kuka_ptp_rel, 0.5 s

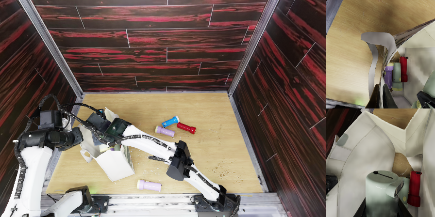R joints 67 135 143 -59 9 41, 251 229 225, 39 50 -77, 45 -83 -32, 36. L joints 9 59 65 -68 7 -17, 233 324 234, 48 -3 -88, 36 -90 23, 4. Camera -119 -59 886, 63 0 -78, -1 -100 -1

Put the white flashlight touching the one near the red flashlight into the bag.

R: PTP_REL {A1 -0.64, A2 4.97, A3 -1.92, A4 -1.45, A5 -3.32, A6 -1.14}
R: GRIP(0.0)
L: GRIP(0.0)
